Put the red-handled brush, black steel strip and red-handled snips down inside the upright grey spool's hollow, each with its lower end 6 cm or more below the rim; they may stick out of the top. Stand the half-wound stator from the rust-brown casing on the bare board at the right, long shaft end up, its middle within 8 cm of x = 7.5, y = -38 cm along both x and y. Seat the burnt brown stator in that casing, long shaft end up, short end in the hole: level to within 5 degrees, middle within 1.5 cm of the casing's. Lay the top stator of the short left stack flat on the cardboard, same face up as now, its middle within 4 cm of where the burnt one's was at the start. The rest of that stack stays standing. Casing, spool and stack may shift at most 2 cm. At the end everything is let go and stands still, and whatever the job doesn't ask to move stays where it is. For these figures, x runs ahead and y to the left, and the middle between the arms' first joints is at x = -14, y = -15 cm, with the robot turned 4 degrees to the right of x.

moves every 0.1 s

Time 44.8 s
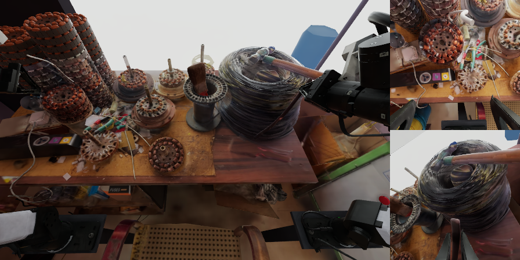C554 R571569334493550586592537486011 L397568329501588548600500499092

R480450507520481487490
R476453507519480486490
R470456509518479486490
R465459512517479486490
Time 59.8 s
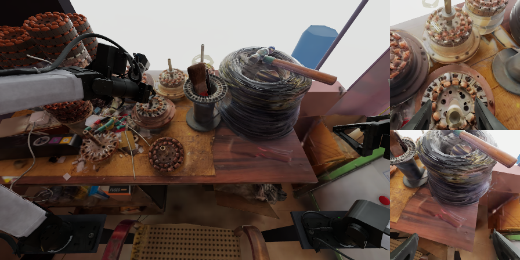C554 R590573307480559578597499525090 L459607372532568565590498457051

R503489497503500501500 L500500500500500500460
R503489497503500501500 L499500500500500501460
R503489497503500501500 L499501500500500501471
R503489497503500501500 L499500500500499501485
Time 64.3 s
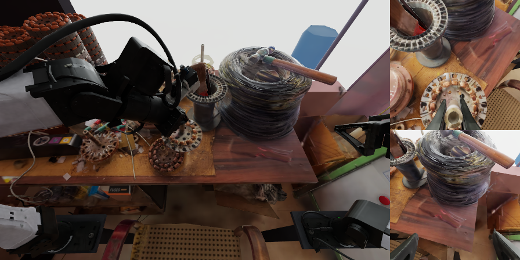C554 R590572307481558579597499525090 L498589323551575542564499423015

R503492498 L531450498510501485490
R502492498 L534448500510501485490
R502492498 L541448501510502484490
R503492498 L532447502510501484490
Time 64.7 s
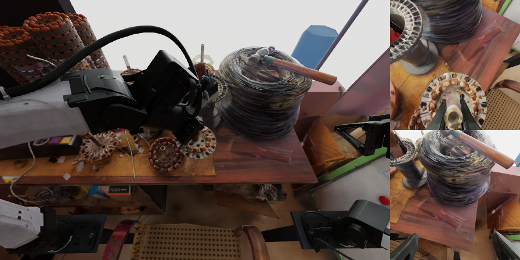C554 R590572307481558579597499525090 L509592319554575539559499419015

R503492498 L532449503509502485490
R502492498 L535449504509502485490
R502492498 L543450505509504484490
R503493498 L534448504509503484490
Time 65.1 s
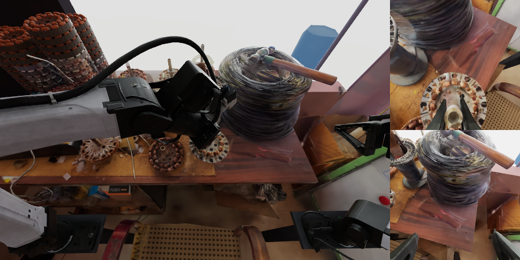C554 R590572307480558579597499525090 L519596318556575536555499416015

R503493498 L535449503509504484490
R502493498 L538448503509505484490
R502493498 L546449505509505484490
R502493498 L536445505509504484490
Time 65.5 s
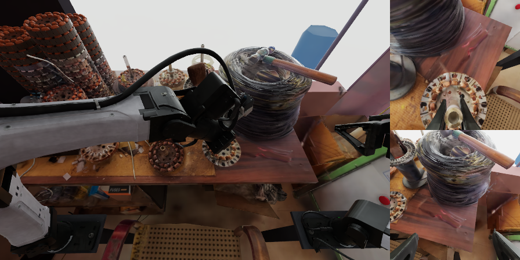C554 R590572307480558579597499525090 L529601318558575532550499413015

R503493498 L534449504508503484490
R503493498 L535452504508503483490
R502493498 L542456506509503483490
R502493498 L533451507508502484490
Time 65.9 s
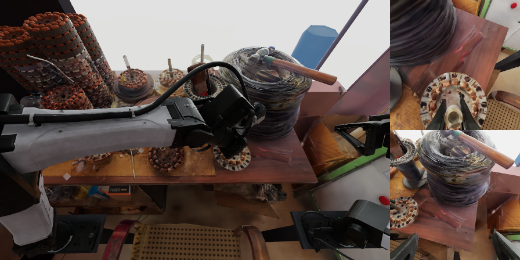C554 R590572307481558579597499525090 L538608317560574529546498411015

R503493498 L530455506508501484490
R503493498 L532457508508500483490
R502493498 L537460510508499483490
R502493498 L529454509507498484490
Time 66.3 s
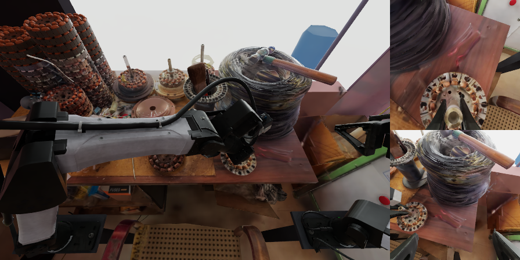C554 R590572307481558579597499525090 L545617316561574528543498410015

R503493498 L523459508507498486490
R503493498 L520461509507497486490
R502493498 L520466511506497486490
R502493498 L516473509505497489490
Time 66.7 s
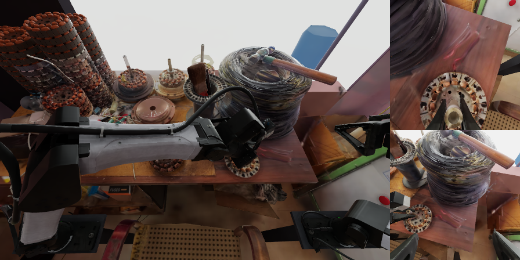C554 R590572307481558579597499525090 L549621316563572528542498409015

R502493498 L511479508504497492490
R502493498 L508485507503497494490
R503493498 L506489506503497495490
R503493498 L505492506502497496490
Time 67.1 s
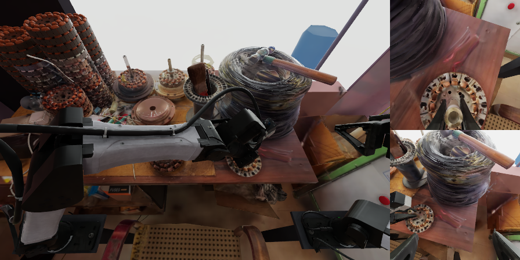C554 R590572307481558579597499525090 L550621317565571529542498409015

R502493498 L504495505502497496490
R502493498 L502498505502497497490
R503493498 L501501505501497498490
R502493498 L499504504501497499490
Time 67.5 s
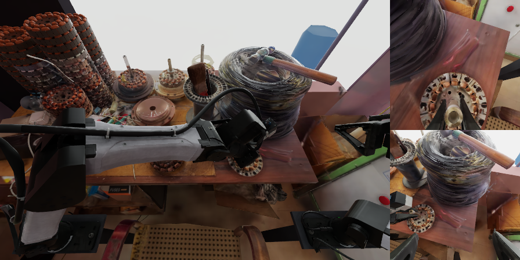C554 R590572307481558579597499525090 L551621317566569529542498409015

R502493498 L498506503501497500490
R503493498 L498506503500497500490
R503493498 L497506503500497500490
R502493498 L498506503500497500490
R502493498 L497506503500497500490
R503493498 L497506503500497500490
R503493498 L497506503500497500490
R502493498 L497506503500497500490
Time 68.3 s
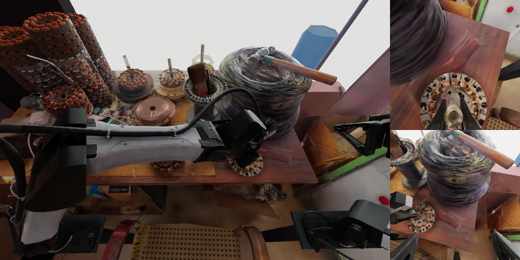C554 R590572307481558579597499525090 L552621317566569529542498409015

R502493498 L497506503500497500490
R502493498 L497506503500497501490
R503493498 L497506503500497501490
R503493498 L497506502
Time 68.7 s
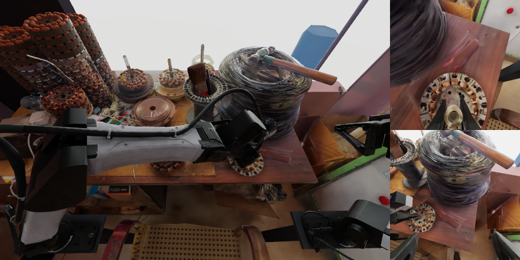C554 R590572307481558579597499525090 L552621317567568530543498410015

R502493498 L496506502
R502493498 L496506503
R503493498 L496506503
R503493498 L496506503500498501536
R502493498 L496506503500498501536
R502493498 L495508502499498502524
R502493498 L493510501499498503500
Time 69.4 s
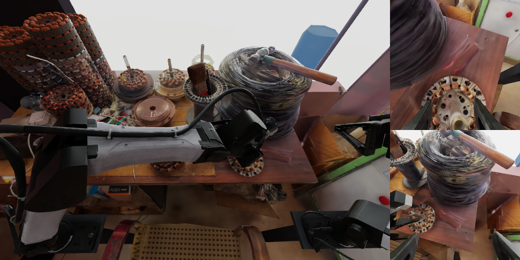C554 R590572307481558579597499525090 L553620318568566531543498410049

R502493498 L493510501499498503500
R503493498 L493510501499498504500
R503493498 L482501496499498504500
R502493498 L472490491499498504500
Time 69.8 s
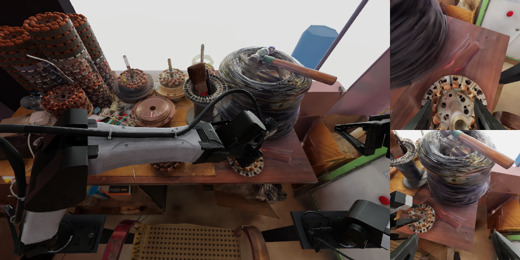C554 R590572307481558579597499525090 L551622317567568531543499410049

R502493498 L458477486499497505500
R503493498 L453454485501496502500
R503493498 L453447490502494502500
R502493498 L453456494503493504500
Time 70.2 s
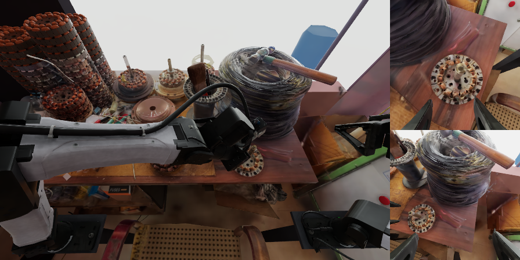C554 R590572307481558579597499525090 L538612312562571532545501411049

R502493498 L453471497502492507500
R503493498 L450482497502491509500
R503493498 L450482497502491509500
R502493498 L450479497503491508500
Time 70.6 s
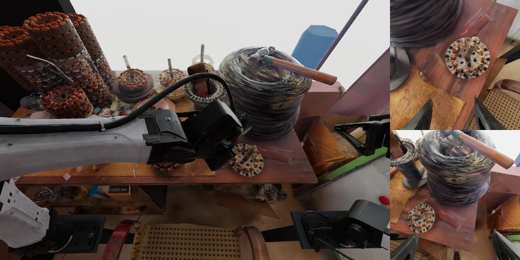C554 R590572307481558579597499525090 L526608311553577536550506413049

R502493497 L464481499503493505500
R502493498 L462484499503493505500
R503493498 L456490498502493507500
R503493498 L447490497502492509500
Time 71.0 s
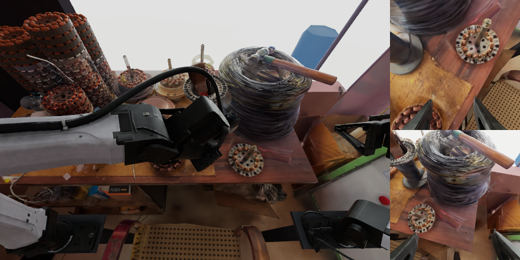C554 R590572307481558579597499525090 L513605310544580540554512417049

R502493498 L461488499503493505500
R502493498 L461490500503493504500
R502493498 L454497499502493506500
R502493498 L446500497502492508500
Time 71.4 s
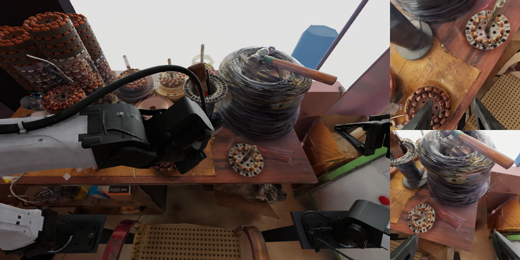C554 R590572307481558579597499525090 L503603308538582543556517419049

R503493498 L460496499502494505500
R503493498 L460497500503493505500
R502493498 L457502500502493506500
R502493498 L453504500502493507500
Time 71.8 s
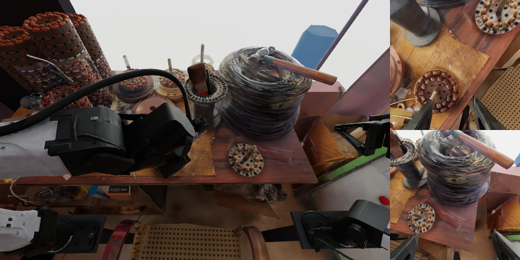C554 R590572307481558579597499525090 L494603306533583545558520421049

R503493498 L458501502502493505500
R503493498 L467500503502494504500
R502493498 L471501503501494504500
R502493498 L472502502501495504500
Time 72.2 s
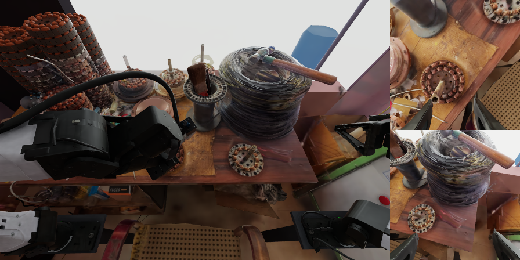C554 R590572307481558579597499525090 L486604306529583547559523423049

R502493498 L472502502501495504500
R502493498 L473501502501495503500
R502493498 L475501503501495503500
R503493498 L475501502501495503500
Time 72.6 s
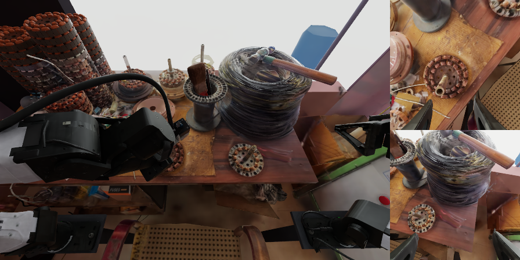C554 R590572307481558579597499525090 L482604306527584548560524424049

R503493498 L476501502501495504500
R502493498 L476501502501495504500
R502493498 L480501502501496503500
R503493498 L482501502501496502500
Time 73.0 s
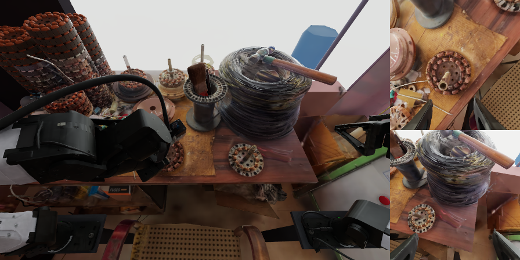C554 R590572307481558579597499525090 L480605306525584548560526424049

R502493498 L484500502501496502500
R502493498 L484500503501496502500
R503493498 L485500503501496502500
R503493498 L485500502500496502500
R502493498 L485500502500497502500
R502493498 L485500502500497502500
R502493498 L486500502501497501500
R502493498 L486500502500497501500
R503493498 L486499502500497502500
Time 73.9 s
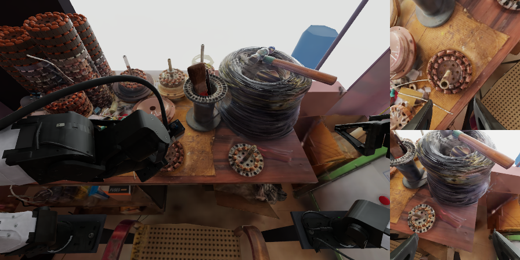C554 R590572307481558579597499525090 L479605306524584549560526425049

R503493498 L487499502501497501500
R502493498 L488499502501497501500
R502493498 L487499502500497501500
R503493498 L487499502500497501500
R503493498 L487499501500497501500
R502493498 L488499501501497501500
R502493498 L488499501501497501500
R502493498 L487499501500497501500
R502493498 L487499501500497501500
R502493498 L488499501501497501500
R503493498 L488508507
R503493498 L489516513501497500500
R502494498 L487515512
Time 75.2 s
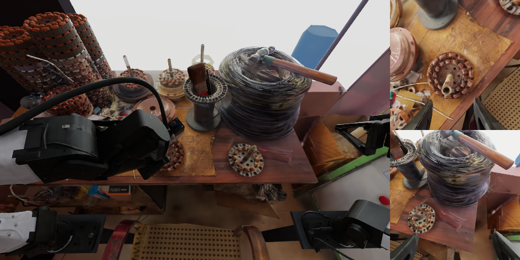C554 R590572307480558579597499525090 L479607309526582551563525427049

R502494498 L487518510499499503500
R502494498 L490519509
R502495498 L490522508498501503500
R502495498 L490522506498501504500
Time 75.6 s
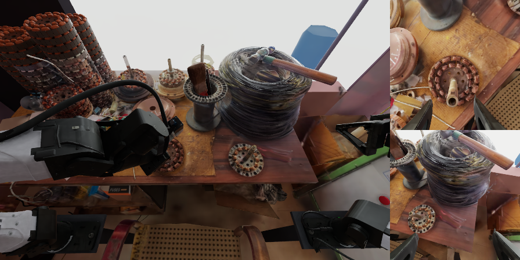C554 R591571307480558579597499525090 L479610312527581552564525428049

R502495498 L489518503498501504500
R502495498 L490515502498501504500
R502495498 L491515503498500504500
R502495498 L491516503497500504500
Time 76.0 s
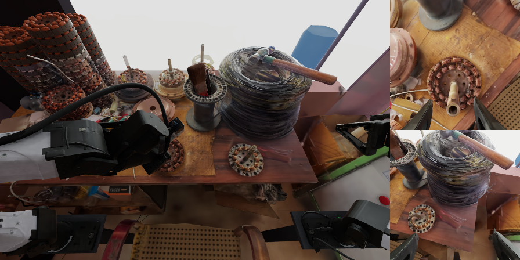C554 R591571307481558579597499525090 L480613314527581552564525427049

R502495498 L491517503497500504500
R502496499 L491516503497500504500
R501498499 L491514501498500504500
L490512500498500504500
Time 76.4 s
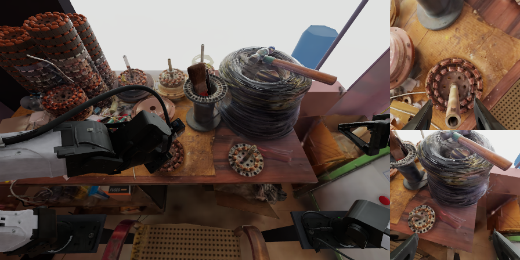C554 R591571306480557580597499525090 L480615315527581552564525427049

L490510499498500504500
L490509499498500504500
L490508499498500503500
L490508499498500503500
L489508499498500503500
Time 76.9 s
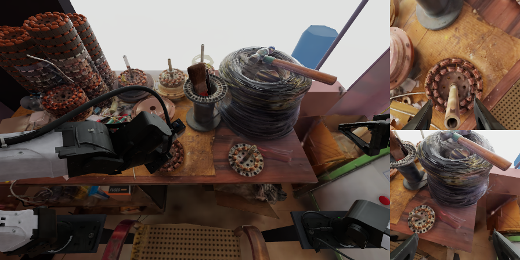C554 R591570306480557580597499525090 L480616315527581551563525427049

L489508499498500503500
L489507499498500503500
L490507499498500503500
L490506499498500503500
L490506499498500503500
L490506499498500503500
L490506499498499503500
L490506499498499503500
L490506499498499503500
L490506499498499503500
L490506499498499503500
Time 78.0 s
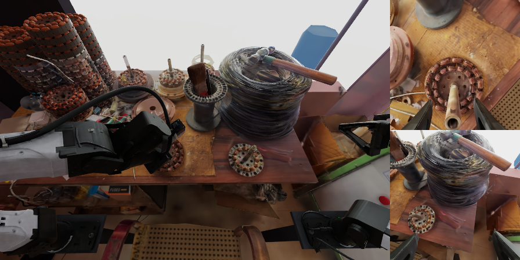C554 R591570306480556580597499525090 L480616315527582551563525427049

L491506499498500503500
L493504499
L496502499
L498501499
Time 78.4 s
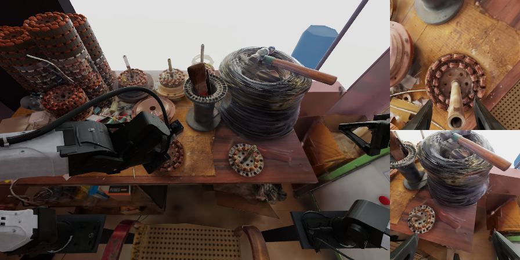C554 R591570306480556580597499525090 L478617315525583550563525427049

L498501499
L498501499
L498501499
L498501499
L498501499
L498500499
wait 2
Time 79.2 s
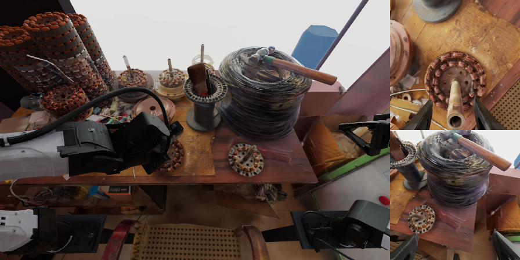C554 R591570306480556580597499525090 L478618315524583550562526426049

hold
L502498500501500499484
L505497501501500499484
L505497501501500499460
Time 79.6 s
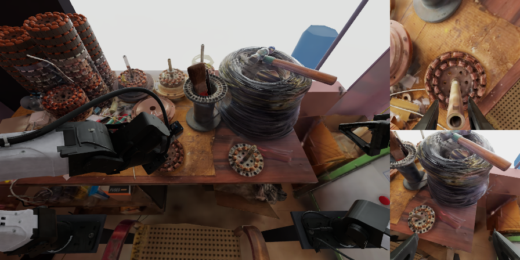C554 R591570306480556580597499525090 L478618315525584549562525426025

L504497501501500499466
L504496501501499500485
L503496502501499500485
L504496502502499500485
L505488506504498498490
L507480510507498496490
L507481509507498497490
L507481509506498497490
L507481509506498497490
L507481509506498497490
L507481509506498497490
L507481509506498497490
L507481509506498497490
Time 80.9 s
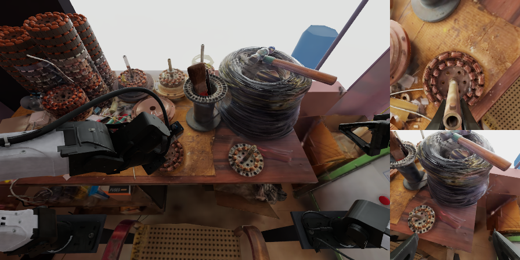C554 R591570306480556580597499525090 L478618314524584548562525426015

L506482509506498496490
L506472511508497495490
L506462513509497494490
L506442513509497494490
